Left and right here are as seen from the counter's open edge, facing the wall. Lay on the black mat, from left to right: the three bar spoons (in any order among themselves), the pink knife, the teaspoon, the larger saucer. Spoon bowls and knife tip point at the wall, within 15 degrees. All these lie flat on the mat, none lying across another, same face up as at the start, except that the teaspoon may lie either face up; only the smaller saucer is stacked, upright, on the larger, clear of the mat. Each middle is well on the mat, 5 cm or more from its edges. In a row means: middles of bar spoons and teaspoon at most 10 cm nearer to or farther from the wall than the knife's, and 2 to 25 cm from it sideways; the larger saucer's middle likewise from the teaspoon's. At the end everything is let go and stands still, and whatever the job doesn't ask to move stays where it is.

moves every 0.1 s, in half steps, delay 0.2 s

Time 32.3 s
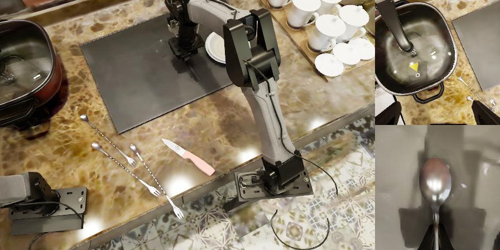C566 R497677392492599511588502547007 L389603338495589546600502507092

R517506506
R518506504
R518506504
R518504504
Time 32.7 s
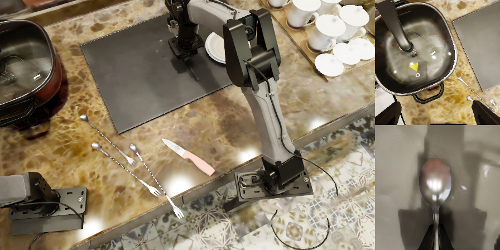C566 R497677392492599511588502547007 L389603338495589546600502507092

R516504503
R516504501
R514504501
R514502501499502496520
R514502501499502496520
R514504501499502496517
R512504501
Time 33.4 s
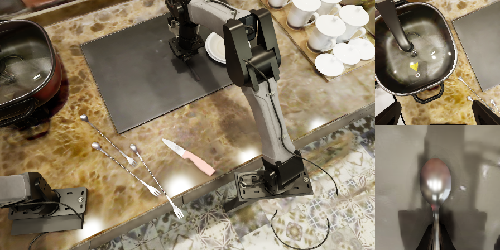C566 R498677392492599512588502547017 L389603338495589546600502507092

R513504499
R511504498
R506504499
R503478497
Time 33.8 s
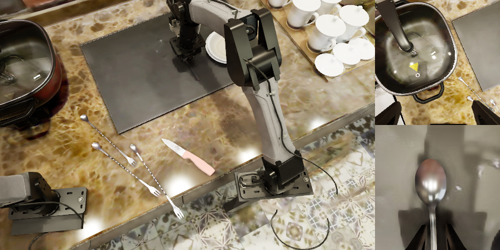C566 R499677393492599512589501546026 L389603338495589546600502507092

R497452493
R495414464499492504500
R493380437502488509500
R493380390507480516500
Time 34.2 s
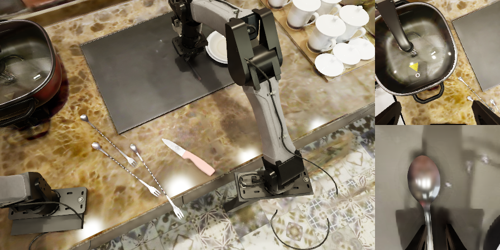C566 R501677393496599511589499545026 L389603338495589546600502507092

R493380355513474523500
R481404340520466531507
R464428347524460538507
R456448355524458542507
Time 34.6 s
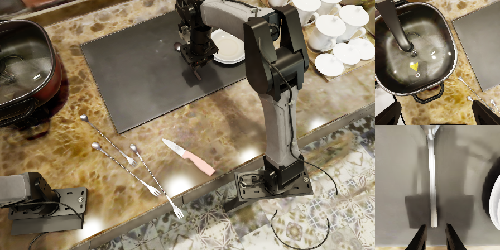C566 R509668374498600507588499548028 L389603338495589546600502507092

R455456359523458544500
R455454359525456546505
R456452355525456546500
R457454351523458546505
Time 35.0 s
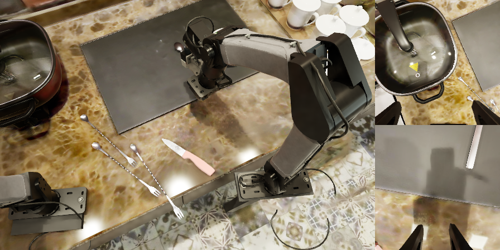C566 R512666349489599510580502559035 L389603338495589546600502507092

R459456348519460545500
R465462349514466540505
R471464352508472537500
R475468378504482529500
